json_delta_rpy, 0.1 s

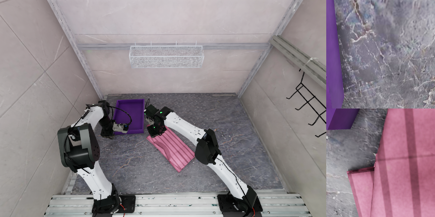R 352 123 55, 5 26 -96, 52 -83 -20, 36. L 347 378 70, -2 0 -100, -100 -6 2, 49. Camera -51 68 801, 64 0 -77, -1 -100 0

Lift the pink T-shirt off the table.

{"right": {"position": {"x": 0.1, "y": 1.2, "z": -4.5}, "grip": 0.38}, "left": {"grip": 0.52}}
